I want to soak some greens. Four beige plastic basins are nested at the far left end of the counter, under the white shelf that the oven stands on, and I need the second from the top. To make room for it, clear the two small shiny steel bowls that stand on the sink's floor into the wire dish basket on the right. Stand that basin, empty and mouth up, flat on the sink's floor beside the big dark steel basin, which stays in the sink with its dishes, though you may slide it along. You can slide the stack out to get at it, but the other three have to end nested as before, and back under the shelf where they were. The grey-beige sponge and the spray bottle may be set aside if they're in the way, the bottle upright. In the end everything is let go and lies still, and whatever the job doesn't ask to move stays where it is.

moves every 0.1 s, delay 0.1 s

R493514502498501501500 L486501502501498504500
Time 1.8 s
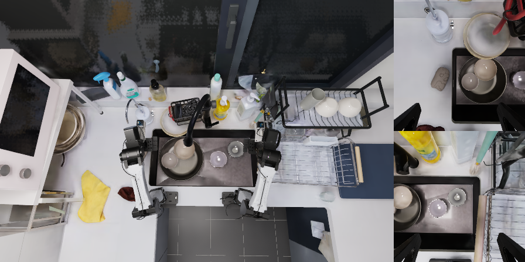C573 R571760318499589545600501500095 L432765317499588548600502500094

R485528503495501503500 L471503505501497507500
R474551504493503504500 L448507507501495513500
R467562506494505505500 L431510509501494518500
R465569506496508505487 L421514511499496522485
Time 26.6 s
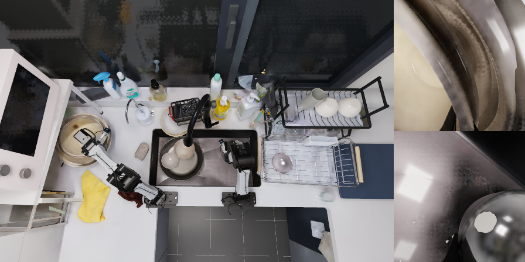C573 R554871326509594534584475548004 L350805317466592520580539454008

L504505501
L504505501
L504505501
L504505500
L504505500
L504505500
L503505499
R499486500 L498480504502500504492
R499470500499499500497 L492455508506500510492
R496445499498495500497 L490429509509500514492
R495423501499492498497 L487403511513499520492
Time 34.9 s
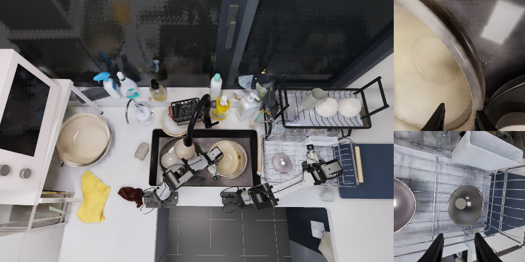C573 R648778294539585535591458503040 L525852307523597507408524469036

L493500497500500500486
L493500497500500500470
L493502497500500501477
L495504497499500501492
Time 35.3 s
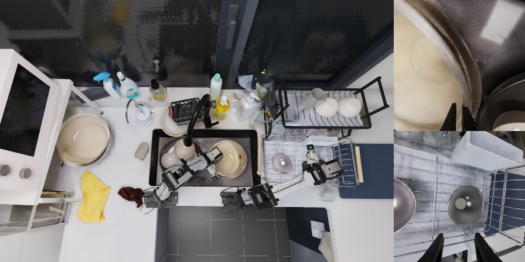C573 R648778294539585535591458503040 L524851307524597508408525469006

L494506496
L494506496
L494506496
L493506496
L494506496
L494506495
L494506495
L494506496
L494506496
L494506495
L494506495
L494506495
L494506496
L494506496
L494506495
L494506495
L494506495
L494506495
L500491499500500497498
L505476503502500493498
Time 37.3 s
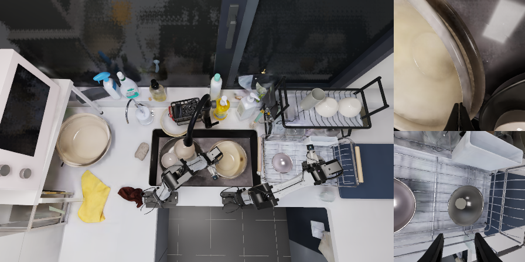C573 R648778294539585535591458503040 L525850307525597508408526470003

L510459506503500490498
L516446510504501487498
L516439509504500487498
L516433508503500489498
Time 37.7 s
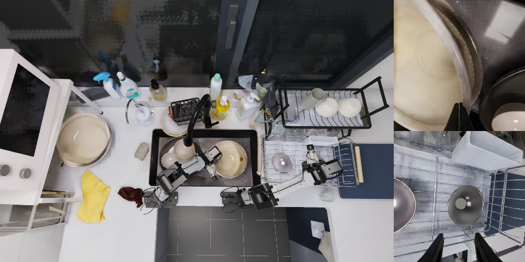C573 R648778294539585535591458503040 L524841307528596510409530470003

L512428505503498491498
L507427501502497492498
L490430492501492493498
L476435485500488494498
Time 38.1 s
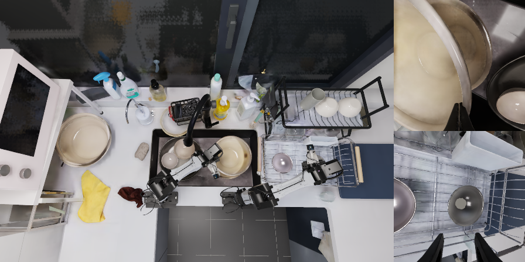C573 R648778294539585535591458503040 L525822308534593513412536470003

L457448479500481495498
L443461476500475496498
L431476474499468497498
L427483476498464498498
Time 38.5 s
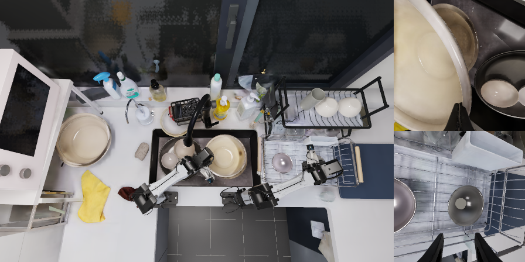C573 R648778294539585535591458503040 L511805300535592519419540457003

L428482478499458498498
L428480479500454498498
L429480479500450498498
L427482480500447498498
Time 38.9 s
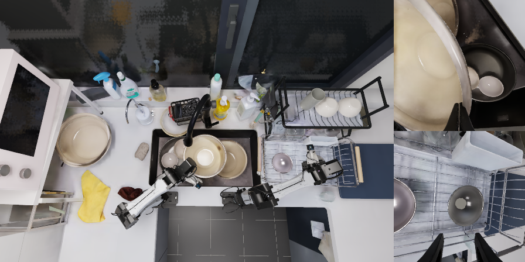C573 R648778294539585535591458503040 L486799290527591530440540431003

L427485485500445499498
L428487489501444499498
L432485496504444499498
L436483502507445498498
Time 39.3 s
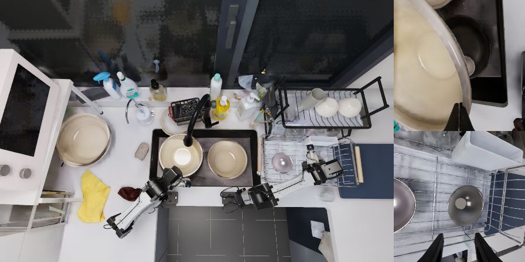C573 R648778294539585535591458503040 L465796283513592538476540411003

L436476507510447498498
L434471510513449499498
L431460512513456501498
L430452513513465504498
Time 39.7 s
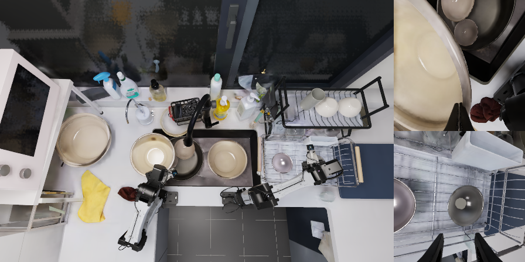C573 R648778294539585535591458503040 L439792279485591539539542418003

L432443515512478506498
L435440520510489508498
L434441527509496509498
L431442530509497510498
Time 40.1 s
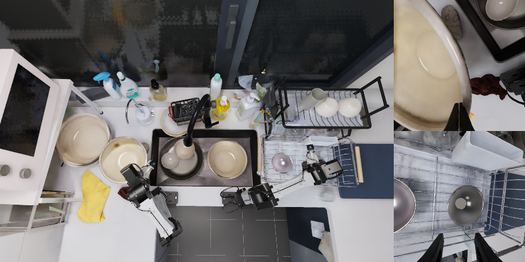C573 R648778294539585535591458503040 L419780275468589532568545442003

L426449536509496510498
L422454540509494510498
L420464546508494510498
L419470550507494510498
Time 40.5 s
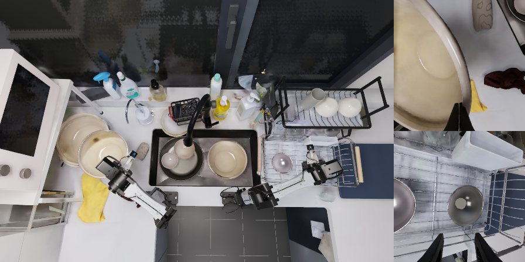C573 R648778294539585535591458503040 L397766283464589529573546449003

L419476553506493510498
L419476552506492511498
L419478552506491512498
L420482552506491511498
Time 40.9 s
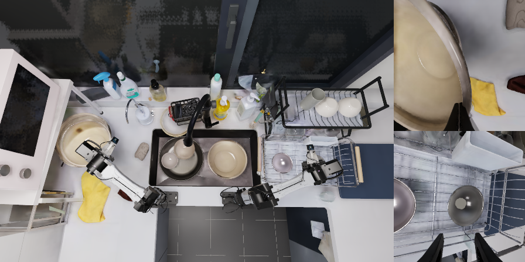C573 R648778294539585535591458503040 L375764298463589526575545452003

L431497544505492509498
L442510536505493507498
L459525524504495505498
L466530520505496506498
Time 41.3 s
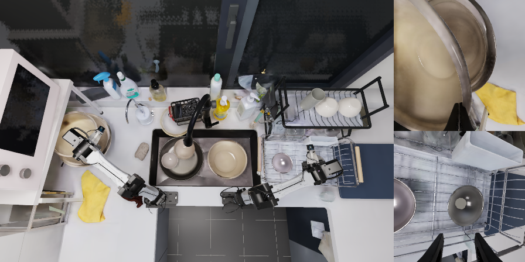C573 R648778294539585535591458503040 L358768309460589523577546455003

L468535518505497507498
L468537518505497507498
L468527518507497509498
L468521518508497510498
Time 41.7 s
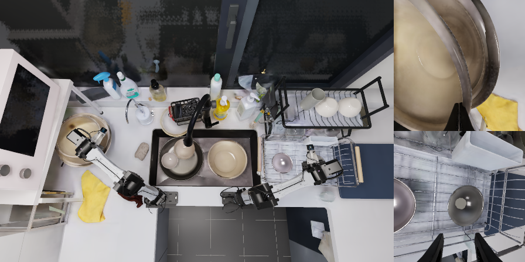C573 R648778294539585535591458503040 L355785311465591519579540454003

L473520515506498508498
L477522512505498505498
L483526508503498503498
L488530505501498501498
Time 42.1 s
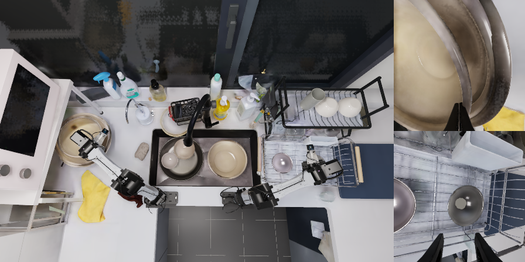C573 R648778294539585535591458503040 L353794313464591519579540454003

L488520505502498502530
L485508507503498503530
L487506506503498503521
L489506505502498502500
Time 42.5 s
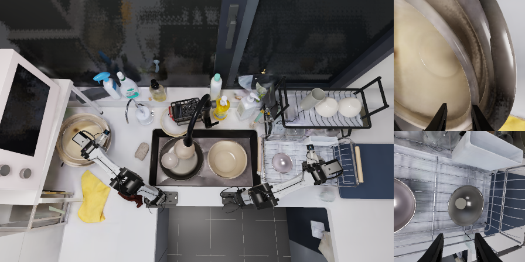C573 R648778294539585535591458503040 L353799313465592519579540454031

L490506504
L491507503
L491507503
L491507503
L491507503
L491507503
L491507503
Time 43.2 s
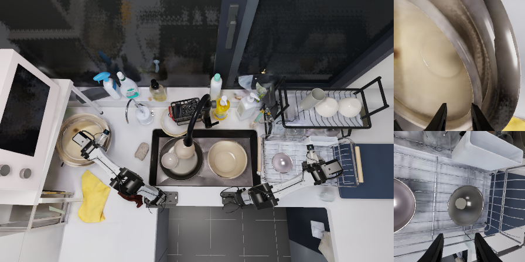C573 R648778294539585535591458503040 L352799313464591520579541454031

L492506502
L494503501
L496500501
L497500501
